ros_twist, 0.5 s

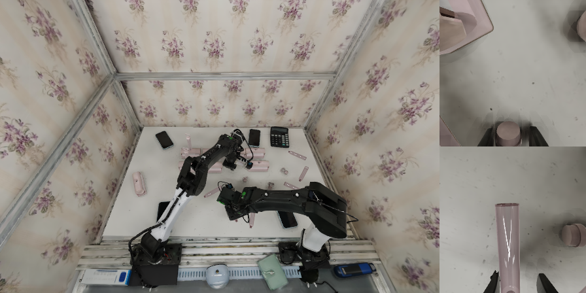R 165 -30 36, 22 7 -97, 35 -94 1, 33. L 425 -41 17, 8 -19 -98, -89 43 -15, 32. Camera -133 56 875, 63 -2 -77, -2 -100 1

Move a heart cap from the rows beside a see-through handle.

right_twist: {linear: {x: 0.023, y: -0.059, z: 0.076}, angular: {x: 0.00, y: 0.00, z: -0.20}}
right_gripper: {position: 0.034}
left_twist: {linear: {x: -0.001, y: -0.001, z: 0.001}, angular: {x: 0.00, y: 0.00, z: 0.00}}
left_gripper: {position: 0.032}
